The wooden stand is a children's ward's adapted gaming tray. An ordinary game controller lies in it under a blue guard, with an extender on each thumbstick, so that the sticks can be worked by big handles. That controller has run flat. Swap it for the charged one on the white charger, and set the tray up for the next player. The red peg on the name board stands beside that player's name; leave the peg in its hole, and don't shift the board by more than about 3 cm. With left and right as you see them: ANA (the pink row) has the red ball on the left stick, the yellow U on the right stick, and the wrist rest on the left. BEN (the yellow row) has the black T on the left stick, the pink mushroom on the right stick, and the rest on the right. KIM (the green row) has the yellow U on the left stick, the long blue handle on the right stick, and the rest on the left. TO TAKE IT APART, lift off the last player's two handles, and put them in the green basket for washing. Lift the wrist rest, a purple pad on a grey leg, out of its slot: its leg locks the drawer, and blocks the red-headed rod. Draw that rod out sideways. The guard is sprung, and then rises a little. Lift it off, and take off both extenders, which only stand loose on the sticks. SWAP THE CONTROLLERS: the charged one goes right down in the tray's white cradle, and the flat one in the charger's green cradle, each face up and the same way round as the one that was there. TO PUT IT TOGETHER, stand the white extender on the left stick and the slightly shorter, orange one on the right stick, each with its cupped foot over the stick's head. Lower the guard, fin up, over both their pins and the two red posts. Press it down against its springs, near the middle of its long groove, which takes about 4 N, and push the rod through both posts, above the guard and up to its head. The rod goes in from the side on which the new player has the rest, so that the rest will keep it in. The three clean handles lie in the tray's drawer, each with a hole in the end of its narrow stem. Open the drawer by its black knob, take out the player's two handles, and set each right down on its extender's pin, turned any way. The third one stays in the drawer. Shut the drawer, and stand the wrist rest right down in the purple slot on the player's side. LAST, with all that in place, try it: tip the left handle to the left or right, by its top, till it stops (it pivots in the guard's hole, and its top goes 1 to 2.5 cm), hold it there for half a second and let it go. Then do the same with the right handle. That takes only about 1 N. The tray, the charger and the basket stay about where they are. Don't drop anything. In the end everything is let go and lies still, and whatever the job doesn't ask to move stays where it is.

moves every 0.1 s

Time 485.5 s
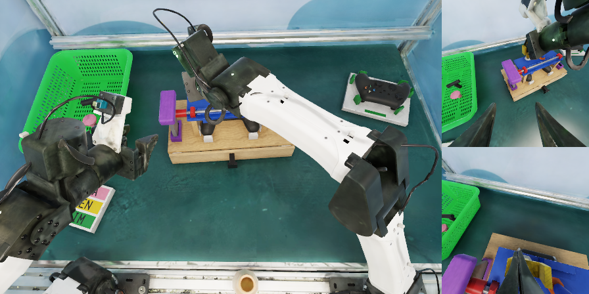C562 R483629366477565573596502529000 L456615320534551579592501460059

R487502493 L500497501
R486502492 L500497501
R485502493 L500497501
R487501493 L501497501
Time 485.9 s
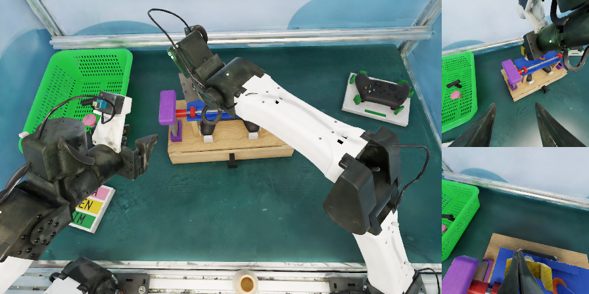C562 R482629366479565573596501528000 L456615320534551579592501460059

R488501493 L501497501
R489500493 L501497501
R489500493 L501497500
R489500493 L501497500
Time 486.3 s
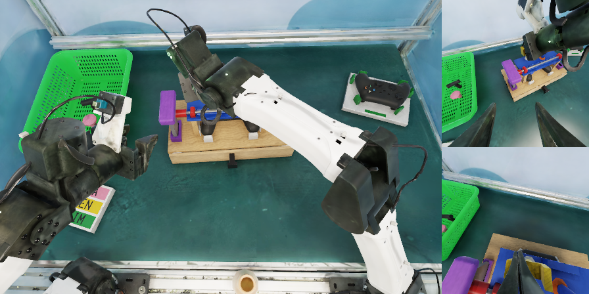C562 R482629366479565573596501527000 L456615320534551579592501460059

R489500493 L501497500
R489500493 L501497500
R490500494 L501497500
R491500495 L501498501
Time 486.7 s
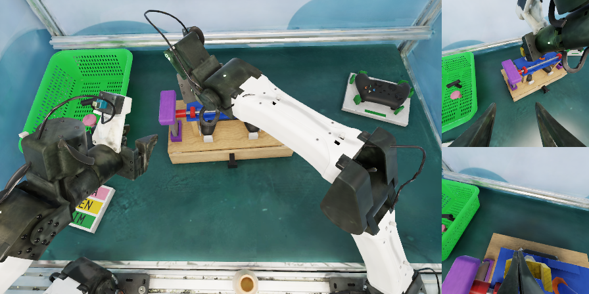C562 R481629365479565573596500527000 L456615320534551579592501460059

R492500495500498502500 L500498501
R492500495500498502500 L500498501
R493500496499498502500 L501498501
R493500496499498502500 L501498500
R493500496499498502500 L501498500
R493500496499497502500 L500498501
R493500496499497502500 L500498501
R493500496500497502500 L500497501
R493500496500497502500 L501498500
R493500496499497502500 L501498500
R493500496499497502500 L501498500
R493500496500497502500 L500498501
R493500496500497502500 L500498501
R493500496499497502500 L500498501
R493500496499497502500 L501498500
R493500496500497502500 L501498500
R493500496500497502500 L501498500
R493500496499497502500 L500498501
R493500496499497502500 L500498501
R493500496500497502500 L500498501
R493500496500497502500 L501498500
R493500496499497502500 L501498500
R493500496499497502500 L501498500
R493500496499497502500 L500498501
R500500498500498502500 L500498501
R507499499 L500498501
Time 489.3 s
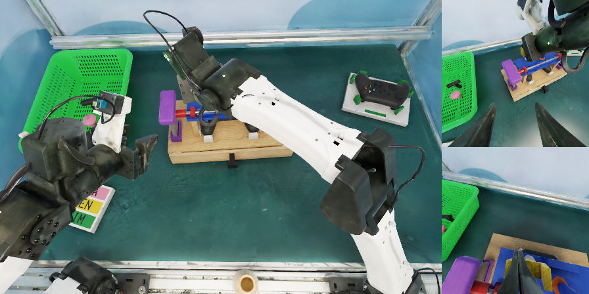C562 R481629365480565574596500526000 L456615320534551579592501460059

R513499499 L501498500
R518498499 L501498500
R523497499 L500498501
R528497500 L500498501
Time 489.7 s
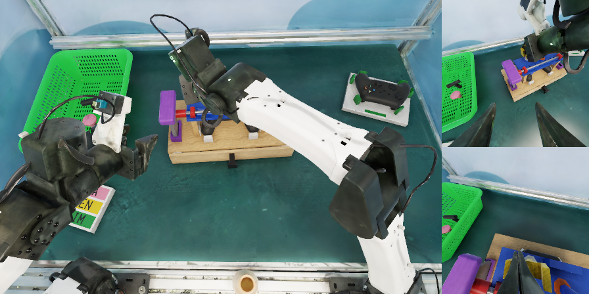C562 R481629365475563574596504529000 L456615320534551579592501460059

R529495494498504498500 L500498501
R527493488498508497500 L501498500
R529491484499514496500
R532490481499518496500
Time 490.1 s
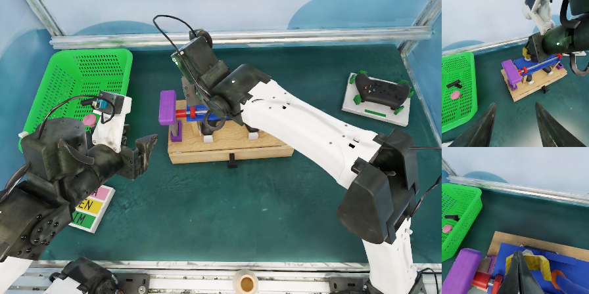C562 R483629362477564574597505525000 L456614320534551579592501460059

R534488480500520496500
R536486484501522497500
R541486494503523497500
R545487502503525497500
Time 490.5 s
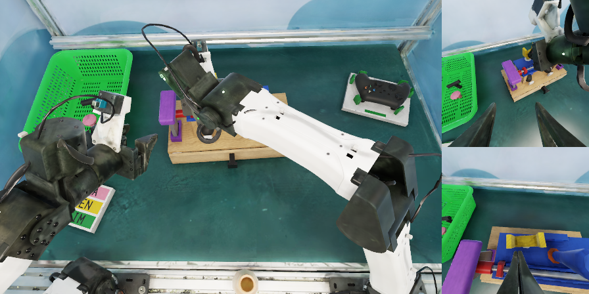C562 R485629356489566575599504511000 L456614320534550579592501460059

R546486508504525497500
R545485510504524497500
R542488511504519496500
R541496510503515495500
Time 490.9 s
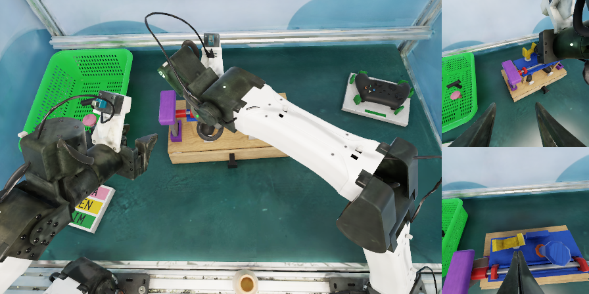C562 R490625356498564577600507496000 L456614320534550579592501460059

R540501509502511494500
R540501509501509493500
R541497510502508494500
R540489510504507496500
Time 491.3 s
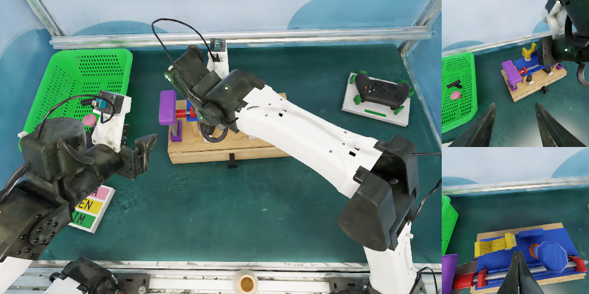C562 R495630357503566575600503493000 L456614320534550579592501460059

R535486508504506497500
R533481508505505498500
R531480508505505498500
R532482507504505498500
